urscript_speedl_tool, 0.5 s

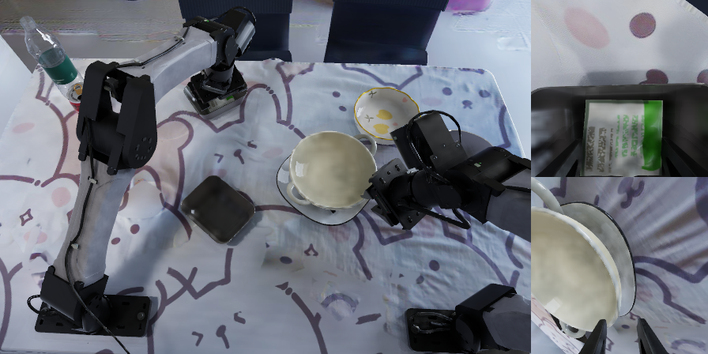R 181 630 277, -31 91 28, 57 41 -71, 30. L -133 705 586, -18 94 29, 85 0 52, 71. Camera 737, -2 89 46, 100 2 0

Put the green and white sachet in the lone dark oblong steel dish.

speedl(in_tool([0.002, 0.001, 0.001, 0.00, 0.01, 0.00]), a=5) # right
rq_move(172) # right
speedl(in_tool([0.001, 0.001, -0.001, 0.00, 0.00, 0.00]), a=5) # left
rq_move(75) # left
